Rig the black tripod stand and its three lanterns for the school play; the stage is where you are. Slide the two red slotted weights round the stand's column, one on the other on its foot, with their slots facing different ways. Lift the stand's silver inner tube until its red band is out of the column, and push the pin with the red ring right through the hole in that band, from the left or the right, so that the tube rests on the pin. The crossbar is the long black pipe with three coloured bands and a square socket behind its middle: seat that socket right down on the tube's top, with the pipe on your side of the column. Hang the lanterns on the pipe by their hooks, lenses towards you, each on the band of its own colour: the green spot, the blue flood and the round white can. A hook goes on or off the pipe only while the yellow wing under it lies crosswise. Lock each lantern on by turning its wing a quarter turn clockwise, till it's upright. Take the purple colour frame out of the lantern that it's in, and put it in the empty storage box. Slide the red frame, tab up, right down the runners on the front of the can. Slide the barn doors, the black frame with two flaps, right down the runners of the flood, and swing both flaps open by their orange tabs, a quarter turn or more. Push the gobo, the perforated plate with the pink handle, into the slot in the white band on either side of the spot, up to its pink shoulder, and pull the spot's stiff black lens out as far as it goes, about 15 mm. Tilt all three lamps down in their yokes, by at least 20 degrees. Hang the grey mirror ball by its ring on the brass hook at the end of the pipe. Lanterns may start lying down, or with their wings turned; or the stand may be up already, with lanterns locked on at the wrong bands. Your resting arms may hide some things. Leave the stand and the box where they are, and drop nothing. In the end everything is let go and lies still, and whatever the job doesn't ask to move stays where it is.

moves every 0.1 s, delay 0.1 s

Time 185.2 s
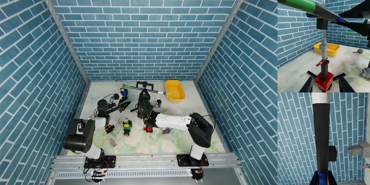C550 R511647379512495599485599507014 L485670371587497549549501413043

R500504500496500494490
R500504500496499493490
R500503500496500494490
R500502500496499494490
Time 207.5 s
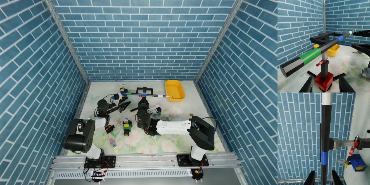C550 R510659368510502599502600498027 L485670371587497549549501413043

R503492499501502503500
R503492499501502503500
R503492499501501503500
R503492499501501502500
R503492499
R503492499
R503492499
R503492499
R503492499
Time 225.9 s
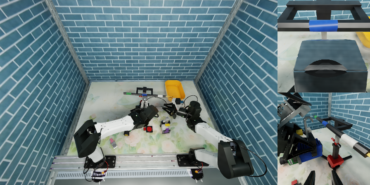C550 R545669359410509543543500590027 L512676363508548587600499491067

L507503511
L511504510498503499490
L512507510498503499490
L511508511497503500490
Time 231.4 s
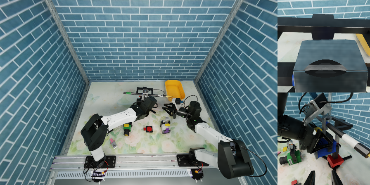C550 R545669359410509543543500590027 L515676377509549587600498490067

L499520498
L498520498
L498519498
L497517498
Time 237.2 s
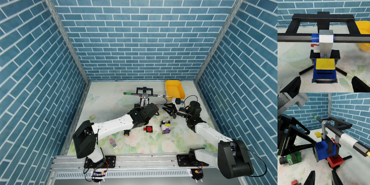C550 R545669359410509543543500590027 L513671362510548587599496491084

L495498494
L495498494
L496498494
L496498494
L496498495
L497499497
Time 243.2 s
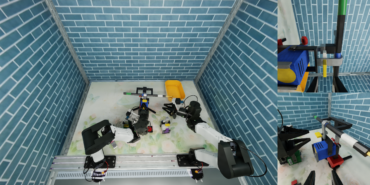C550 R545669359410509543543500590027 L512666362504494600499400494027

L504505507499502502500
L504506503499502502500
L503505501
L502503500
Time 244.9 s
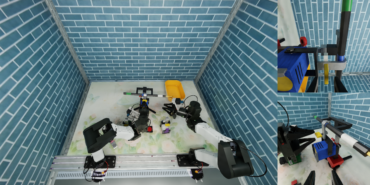C550 R545669359410509543543500590027 L513668366506495600501400495027

L503498509
L503497508
L502498505
L502498502
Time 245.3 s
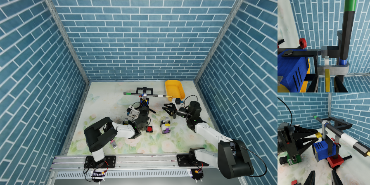C550 R545669359410509543543500590027 L513668369506495600501400495027

L502498500
L502498500
L501498500
L501498500
L501498500
L501498500
L501498500
L501498500
L501498500
L501498500
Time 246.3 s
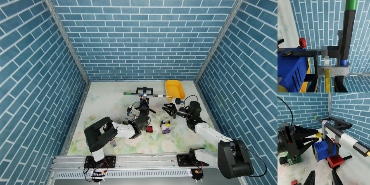C550 R545669359410509543543500590027 L514668369506495600501400495027

hold
hold
L500499500500500500473
L500500500500500500473
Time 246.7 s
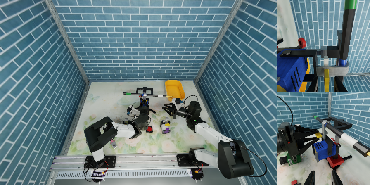C550 R545669359410509543543500590027 L514667369506495600500400495019

L500500500500500500491
L500500500500500500494
L500500500500500500494
L500500500500500500494
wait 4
L500500500500500504494
L500501500500500508494
L500500500501499516494
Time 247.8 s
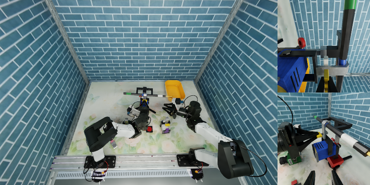C550 R545669359410509543543500590027 L514667369506495600501400495007

L500501500501499522494
L500501500502499528494
L500501500502499531494
L500501500502499533494
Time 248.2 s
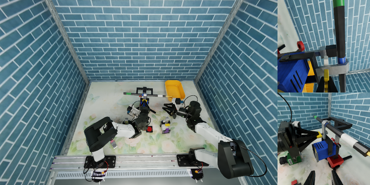C550 R545669359410509543543500590027 L514667369506495600518402493007

L500501500502499533494
L500501500502499534494
L500502500502499534494
L500502500502499534494
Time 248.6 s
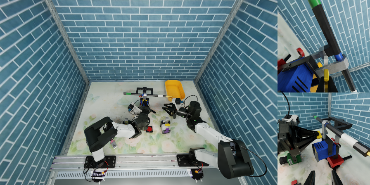C550 R545669359410509543543500590027 L514668369507494600545411492007

L500502500502499534494
L500502500502499535494
L500502500502499535494
L500502500502499535494
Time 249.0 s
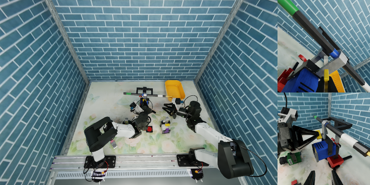C550 R545669359410509543543500590027 L514668369508494600569428490007

L500502500502499535494
L499503500502499535494
L499503500502499535494
L499503500502499535494
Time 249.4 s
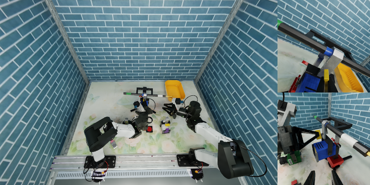C550 R545669359410509543543500590027 L514668369509495599587452490007

L499503500502499534494
L499503500502499533494
L499503500502499532494
L499503500502499528494
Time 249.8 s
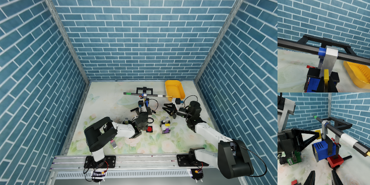C550 R545669359410509543543500590027 L514669369510495599597479490007

L499503500501499525494
L498503500501499520494
L498503500501499516494
L498503500500499511494
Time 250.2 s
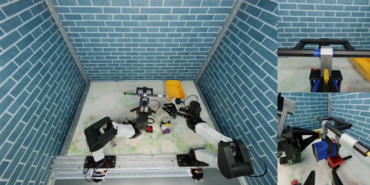C550 R545669359410509543543500590027 L514669369510496599600500490007

L498503500500499507494
L498503500500499505494
L498503500500499505494
L498503500500499504494
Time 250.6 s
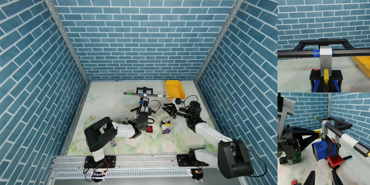C550 R545669359410509543543500590027 L514669369510496599599504490007

L498504500499499504494
L499504500499500503494
L498504500499500503494
L498504500499499503494
L499504500499500503494
L499504500499500503494
L498504500499499503494
L498504500499499503494
L499502500500500502518
L500501500500500501518
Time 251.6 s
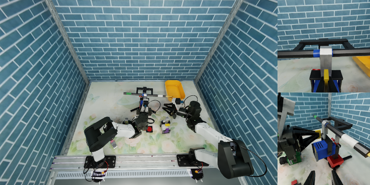C550 R545669359410509543543500590027 L514669369510496599599505490008

L500501500500500501514
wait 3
L497498492
L495496485
L494497475500500500500
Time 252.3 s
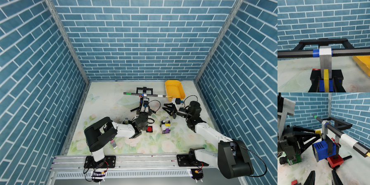C550 R545669359410509543543500590027 L514669369510496599599505490023

L491496467
L491495470
L490495476501497498500
L489496486501497498500
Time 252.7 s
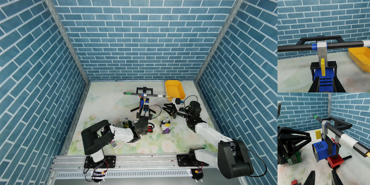C550 R545669359410509543543500590027 L514669361513497599599506487023

L489496492501497498500
L490495495501497498500
L492493495501498498500
L492493495501498498500
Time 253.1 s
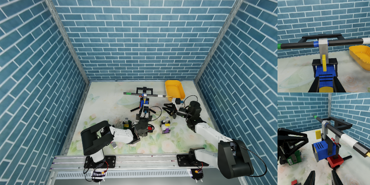C550 R545669359410509543543500590027 L513670359512497599599507489023

L493493495501498498500
L493494495
L493494495
L494494495
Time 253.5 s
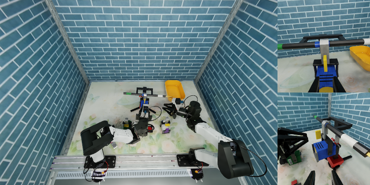C550 R545669359410509543543500590027 L513670359511497599599507489023

L494494495
L494494495
L494494495
L494494495
L495496496
L496499498
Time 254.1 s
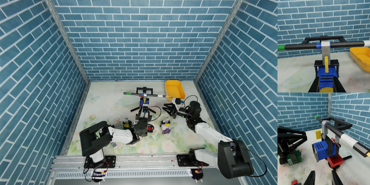C550 R545669359410509543543500590027 L512668358510496599599506490023

L498501499
hold
hold
hold
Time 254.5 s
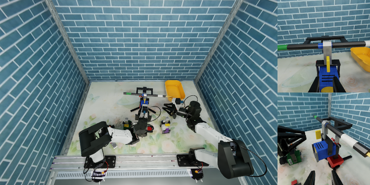C550 R545669359410509543543500590027 L512668358510496599599506491023

hold
hold
hold
hold
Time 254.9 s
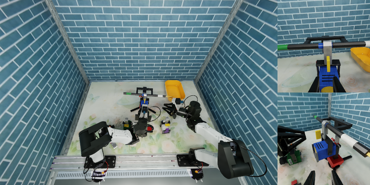C550 R545669359410509543543500590027 L511668358510496599599505491023

hold
L496503496498500500500
L492506492496500500500
L485509485493500500511
L481512481490500500511
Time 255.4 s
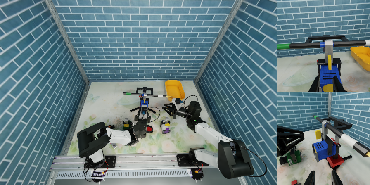C550 R545669359410509543543500590027 L509668356510498599599505490028

L477515478488499500513
L475517476486499501508
L473521476485499503511
L472523476484498504507
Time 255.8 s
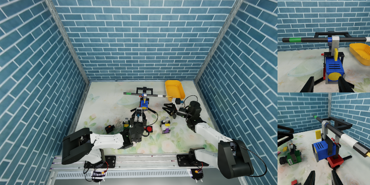C550 R545669359410509543543500590027 L504667348512505599599500488042

L471527476484498506511
L470530475484497507508
L467533473484497506512
L465534472484496506508
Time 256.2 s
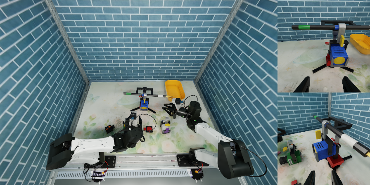C550 R545669359410509543543500590027 L497671340514519597599498486056

L463538472485496505512
L463543473485495505508
L465548477487495504509
L466554479488496505505
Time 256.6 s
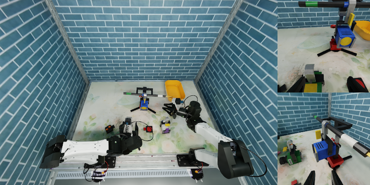C550 R545669359410509543543500590027 L489681331514532594599497486070

L473553487491496504500
L482547494494497502500
L490538499497497500500
L497531501498498499500
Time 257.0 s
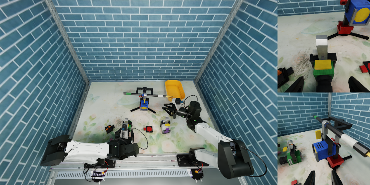C550 R545669359410509543543500590027 L482697326511541591599501488074

L501520502499498498500
L502513503500498497500
L500507503
L498505502
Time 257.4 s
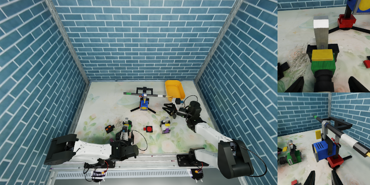C550 R545669359410509543543500590027 L482703326512541590599499488074

L497503502
L496504502500498503500
L495504502500498503500
L494503502500498503500
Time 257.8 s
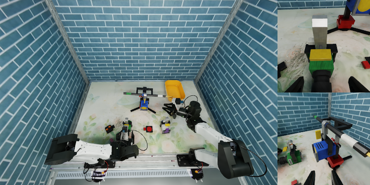C550 R545669359410509543543500590027 L483703326513541590599497488074

L494503502500498503500
L494503502499498503500
L494503502499497503500
L494503502500497503500
L494503502500498504500
L494503502500498504500
L494502502500498504500
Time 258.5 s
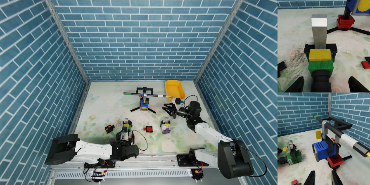C550 R545669359410509543543500590027 L483704326513541590599496488074

L494503502500498503500
L494503502500498503500
L494503502500498503500
L493503502500498504500
L493503502500498504500
L493503502500498504500
L494503502500498504500
L494503501500498504500
L494503501500498504500
L494502501500498504500
L494502501500498503500
